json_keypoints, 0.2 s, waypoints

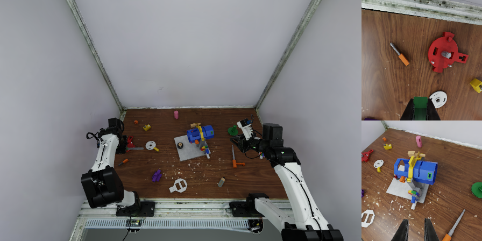R 271 -210 278, 63 53 -57, 52 -83 -19, 21. L 289 409 150, 22 19 -96, 97 6 23, 16. Camera -130 49 910, 64 2 -77, 0 -100 -2
{"right": {"points": [194.9, -273.6, 346.3, 260.0, -193.3, 281.9, 281.5, -227.6, 274.0]}, "left": {"points": [263.3, 386.6, 264.7, 306.7, 410.4, 153.9, 271.9, 408.2, 145.6]}}

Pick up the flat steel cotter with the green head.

{"right": {"points": [200.6, -274.6, 339.7, 268.1, -196.3, 275.2, 288.4, -231.0, 267.5]}, "left": {"points": [312.5, 361.9, 291.7, 378.2, 388.4, 194.4, 360.6, 390.6, 185.1]}}
